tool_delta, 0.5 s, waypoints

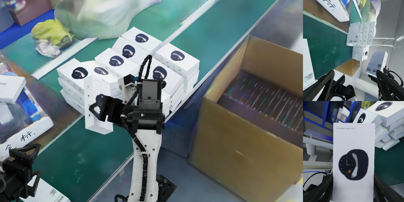R -146 649 482, -81 41 42, 54 80 27, 79. L -328 713 360, 29 40 87, 17 -92 36, 94. Camera 912, 0 78 63, 100 1 0

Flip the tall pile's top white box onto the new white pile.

R465449533540488528490 L499567505460490496499
